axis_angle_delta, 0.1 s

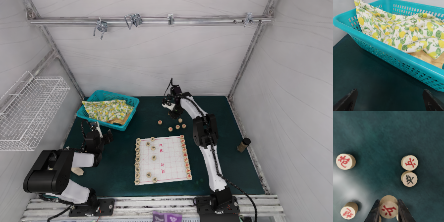R 517 -108 49, 21 23 -95, 78 -63 2, 25. L 376 330 79, 88 21 -42, 24 -97 1, 93. Camera -127 -52 872, 64 -1 -77, -2 -100 0

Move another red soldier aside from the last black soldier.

right position: 0.0 0.2 -0.5; rotation: -0.56 -0.06 -0.82 0.5; gripper: 2.0
left position: 0.0 0.0 0.0; rotation: 0.92 -0.10 -0.38 0.1
